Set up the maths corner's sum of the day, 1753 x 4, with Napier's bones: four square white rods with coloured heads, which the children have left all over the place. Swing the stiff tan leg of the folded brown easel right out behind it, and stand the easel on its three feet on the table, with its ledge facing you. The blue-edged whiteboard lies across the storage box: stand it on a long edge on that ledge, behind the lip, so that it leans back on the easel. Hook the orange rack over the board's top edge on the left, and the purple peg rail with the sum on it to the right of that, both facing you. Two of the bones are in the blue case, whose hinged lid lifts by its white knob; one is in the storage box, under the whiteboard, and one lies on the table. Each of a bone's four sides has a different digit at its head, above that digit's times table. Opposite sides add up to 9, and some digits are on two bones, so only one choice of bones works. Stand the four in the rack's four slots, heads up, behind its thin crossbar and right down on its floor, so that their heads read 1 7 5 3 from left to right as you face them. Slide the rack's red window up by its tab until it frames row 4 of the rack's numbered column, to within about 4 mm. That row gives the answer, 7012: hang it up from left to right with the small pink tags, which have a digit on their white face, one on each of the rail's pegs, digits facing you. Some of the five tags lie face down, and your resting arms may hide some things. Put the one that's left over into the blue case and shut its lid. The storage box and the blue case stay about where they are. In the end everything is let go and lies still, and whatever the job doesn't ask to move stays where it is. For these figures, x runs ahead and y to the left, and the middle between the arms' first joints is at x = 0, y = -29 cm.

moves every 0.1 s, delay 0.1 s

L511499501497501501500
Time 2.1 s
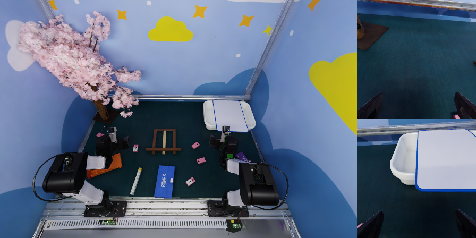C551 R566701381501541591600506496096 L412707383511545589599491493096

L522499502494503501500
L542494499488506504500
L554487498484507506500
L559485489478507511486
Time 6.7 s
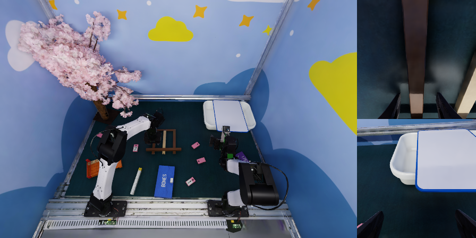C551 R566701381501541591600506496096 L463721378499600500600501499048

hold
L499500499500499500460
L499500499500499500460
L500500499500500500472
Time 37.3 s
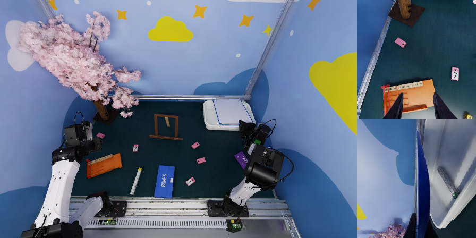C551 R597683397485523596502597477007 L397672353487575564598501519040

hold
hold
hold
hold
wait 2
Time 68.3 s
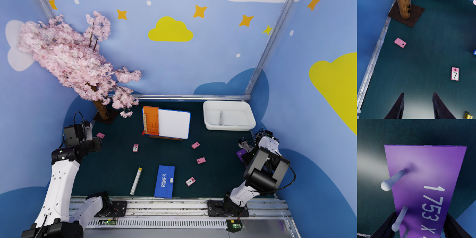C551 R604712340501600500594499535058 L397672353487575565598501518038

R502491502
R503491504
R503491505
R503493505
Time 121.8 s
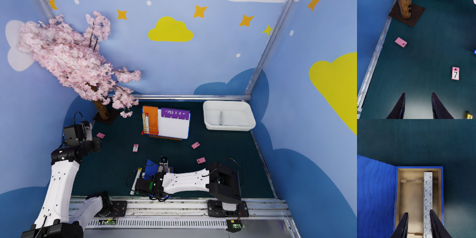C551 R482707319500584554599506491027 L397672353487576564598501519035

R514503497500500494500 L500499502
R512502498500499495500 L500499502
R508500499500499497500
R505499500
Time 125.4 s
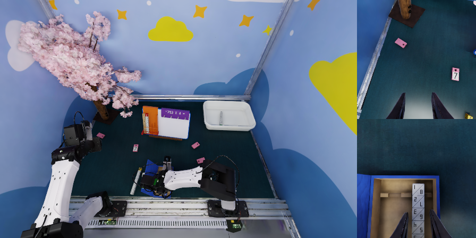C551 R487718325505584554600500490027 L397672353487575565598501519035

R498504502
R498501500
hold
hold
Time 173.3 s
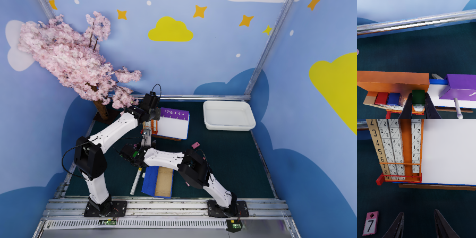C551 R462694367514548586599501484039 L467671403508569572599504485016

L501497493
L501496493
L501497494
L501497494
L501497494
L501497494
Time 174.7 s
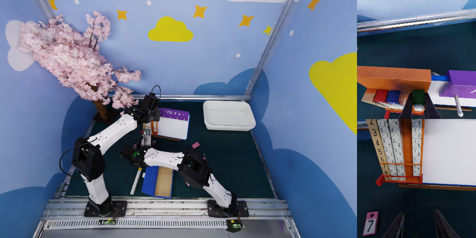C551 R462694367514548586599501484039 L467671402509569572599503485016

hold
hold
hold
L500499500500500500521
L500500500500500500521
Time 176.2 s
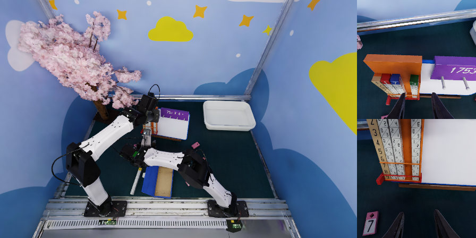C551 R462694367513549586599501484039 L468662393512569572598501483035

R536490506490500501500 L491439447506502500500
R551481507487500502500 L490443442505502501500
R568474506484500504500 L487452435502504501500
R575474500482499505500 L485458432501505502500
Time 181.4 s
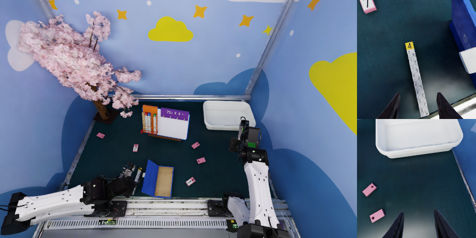C551 R577672352513574565598501479039 L442708314522583550592499461049

L499501500
hold
hold
hold
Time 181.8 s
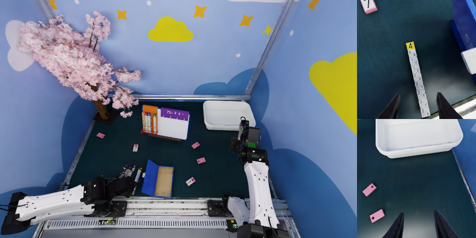C551 R577672352513574565598501479039 L442708314521584551592501461049

L502510506
L504520513
L507527516
L514526516500503498500
L519517513500505495500
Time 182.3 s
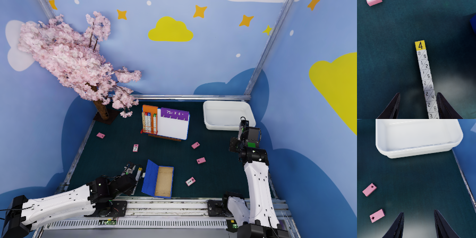C551 R577672352513574565598501479039 L439716318515585551594505465049

L520510511501505494500
L514506505500504495500
L514499503501504495500
L512497501500503495500
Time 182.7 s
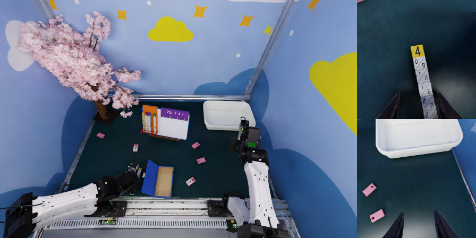C551 R577672352513574565598501479039 L441720321516584551593504463049

L509498500500502496500
L507499499499502497500
L506499498499502497500
L504500498
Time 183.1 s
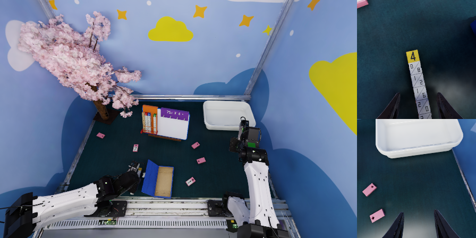C551 R577672352513575565598501479039 L443720322519583552593502462049

L503500498
hold
hold
hold
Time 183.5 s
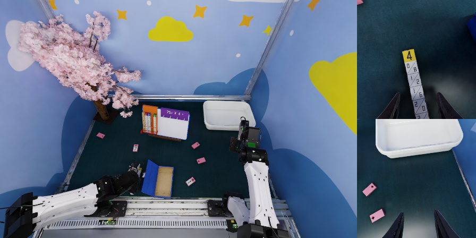C551 R577672352513575565598501479039 L444720321521584551592501461049

hold
hold
hold
L499500501500499500460
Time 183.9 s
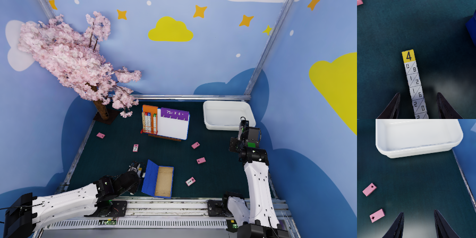C551 R577672352513575565598501479039 L444720321521584551592500461049

L499500501500499500460
L500500500500500500470
L499500500500500501483
L499500500500500501484
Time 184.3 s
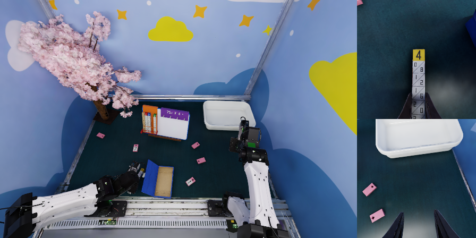C551 R577672352513575565598501479039 L444720321521583551592500461016

L499500500500500500484
L499493500
L499487500
L499477500
L501468501
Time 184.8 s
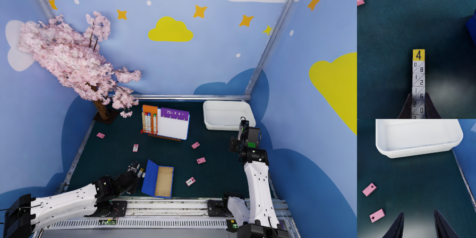C551 R577672352513575565598501479039 L444719321521584551592500461016

L501468501
L499475500
L497486498498500503490
L497492498
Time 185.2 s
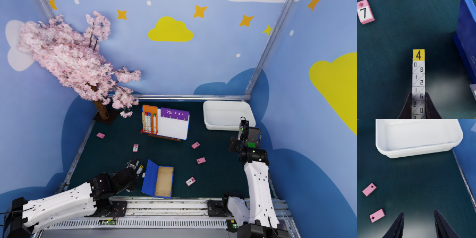C551 R577672352513575565598501479039 L445710322522583552592500461016

L499495499
L500496500
L501495500
L502494501
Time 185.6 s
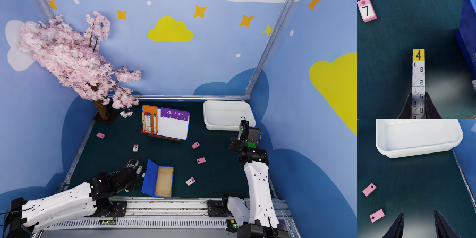C551 R577672352513575565598501479039 L443710321520584551592501461016

L502495501
L501497501
hold
hold
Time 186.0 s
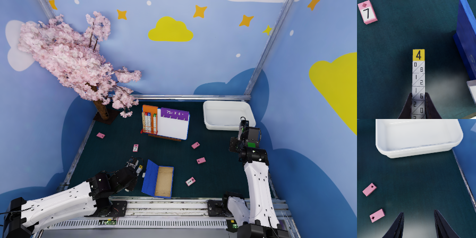C551 R577672352513575565598501479039 L444709321520584550592501461016

hold
hold
R490500502501500504500 L495496502497497499490
R480500504503500507500 L490492505494493498490
R459501506506500516500 L487486512491487493490
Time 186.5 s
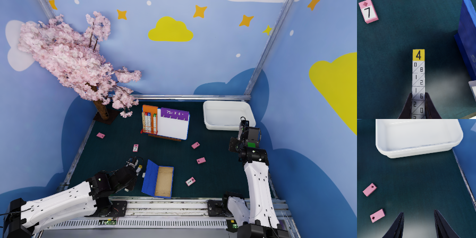C551 R576672352512575565598502479039 L443708322519585550593500464016

R444501507508501523500 L488483516489484488490
R432499509510502530500 L495479524491484480490
R428496511510504535500 L504475529494485474490
R424492513510505539500 L514468537501488469490
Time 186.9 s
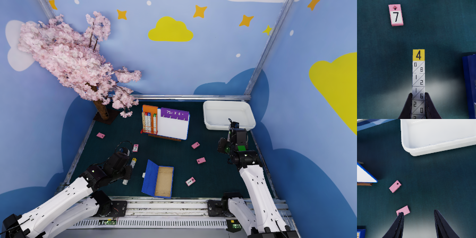C551 R558674353495572569596522484039 L437701330519586547598485487016

R423487516509506541500 L521461545506490466490
R421481517509506542500 L526452551511492464490
R420477518509506543500 L528446555514492462490
R421475517509505543500 L531439556516495460490
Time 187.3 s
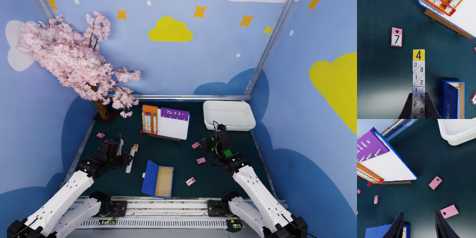C551 R532674354469562572582556488039 L439692343534577553591458503016

R422471515509505543500 L532434556517497459490
R423465511509504544506 L535430551516502458490
R423461507510503544506 L538427546516506457490
R427458501510502545500 L541429536513511457490
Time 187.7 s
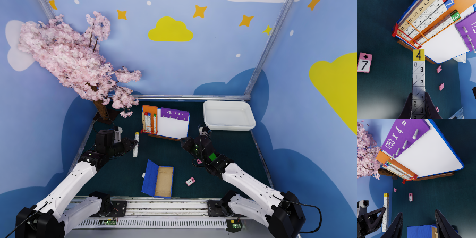C551 R506672355448544573557582492043 L446679359554556562569428504016

R431457496510501545500 L544430529511516458490
R440455490509501545500 L544437518507521460490
R447455486509500544500 L544443509504525463490
R462458487508501538500 L538452500501525469490
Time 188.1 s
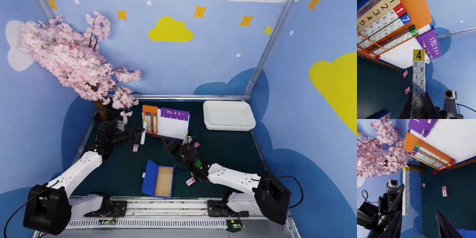C551 R482667351434519572525597498044 L457667370577529557537407497016

R473462489507501532500 L533459493500525474490
R488469495506502523500 L525467489501521481490
R497476499504503516500 L518474488502517486490
R501484501503503510500 L512479489504512491490
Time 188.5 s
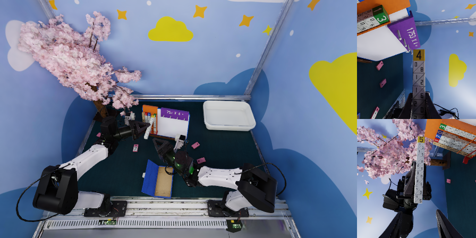C551 R473659347431497572500600504044 L465660371591512541513401499016

R501492501501502506500 L509483491505508494490
R499497500501501503500 L507486493505506496490
L506489494504504497490
R498501499 L505492495503504498490
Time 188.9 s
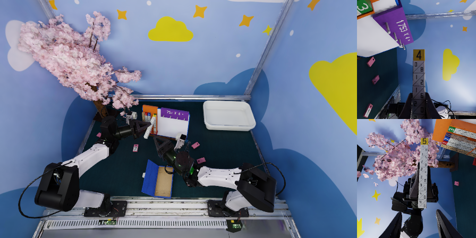C551 R474656347433492573494600506044 L466657370593507536508400497016

L505492495503503499490
L504494496503503499490
L502496498
L501498499
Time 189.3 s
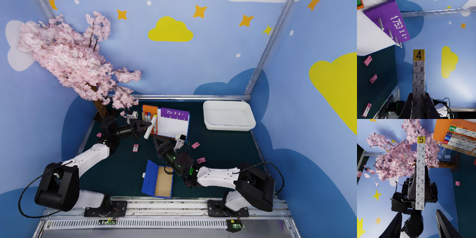C551 R473656347433491573493600506044 L468656369594505533507400495016

hold
hold
hold
hold
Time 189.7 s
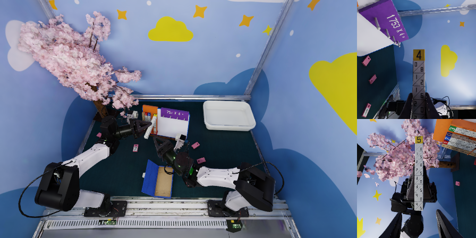C551 R473656347433491573493600506044 L468655369595504532506400494016

R493500508
R485498515
R480495522
R478486524
R484485521
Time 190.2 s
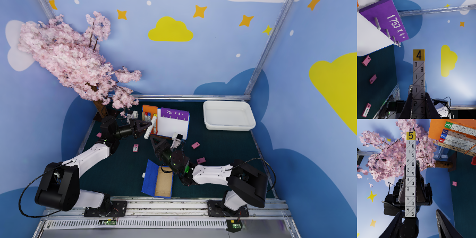C551 R469659351433493574496600505044 L468655369595504532506400494016

R487488517
R492491511
R496491508
R498492505
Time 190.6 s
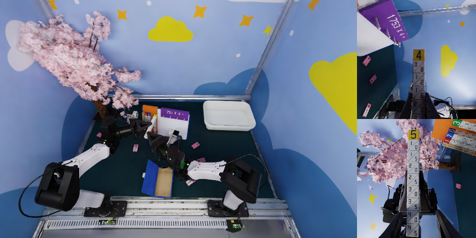C551 R465657355433492574495600506044 L468655369595504532506400494016

R499492505
R499491505
R499491505
R499492504
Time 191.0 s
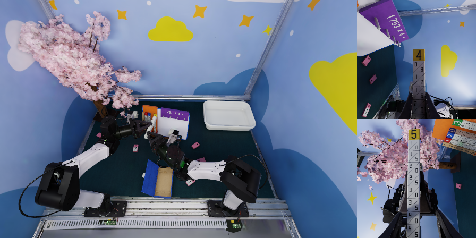C551 R465657355433492573494600506044 L468655369595504532506400494016

R500496503
R500499501
hold
hold
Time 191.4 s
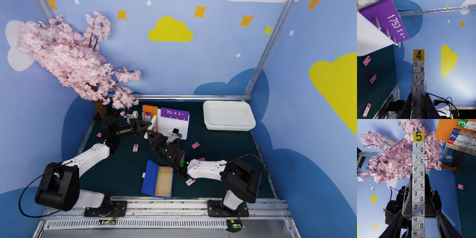C551 R465656356432491573494600506045 L468655369595504532506400494016

hold
hold
R500499500500501500460
R500499500500501500460
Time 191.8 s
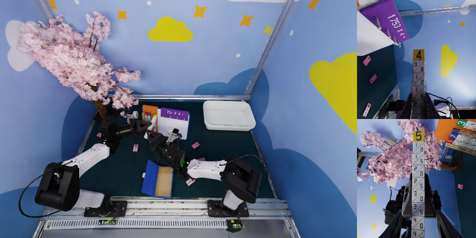C551 R464656356432492573494600506034 L468655369595504532506400494016

R500499500500501500476
R500499500500500500484
R500499500500500500484
R500499500500500500484
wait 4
L500500500500500500514
L500500500500500500513
